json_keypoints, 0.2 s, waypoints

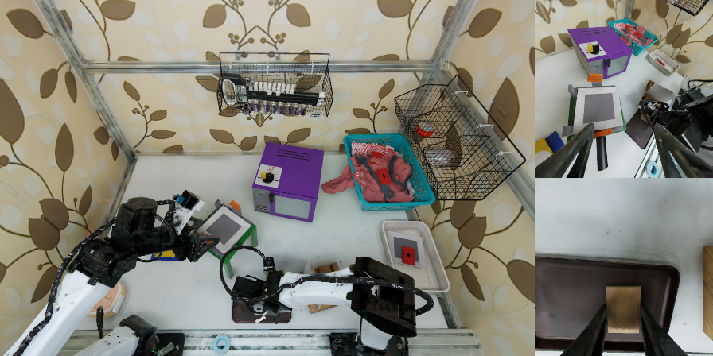R 122 -42 17, 26 1 -97, 7 -100 1, 39. L 217 121 275, 44 -70 -56, -74 -64 22, 75. Camera -123 -40 907, 63 1 -78, 0 -100 -1
{"right": {"points": [90.9, -43.5, 133.0, 119.6, -13.2, 16.7, 124.0, -71.6, 17.3]}, "left": {"points": [163.4, 204.7, 342.2, 181.8, 90.1, 285.8, 251.6, 150.9, 264.9]}}

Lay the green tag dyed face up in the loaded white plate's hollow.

{"right": {"points": [88.4, -50.0, 183.3, 113.5, -28.3, 65.7, 117.4, -74.3, 67.1]}, "left": {"points": [144.1, 216.4, 337.6, 148.2, 85.9, 327.5, 239.5, 132.9, 304.5]}}
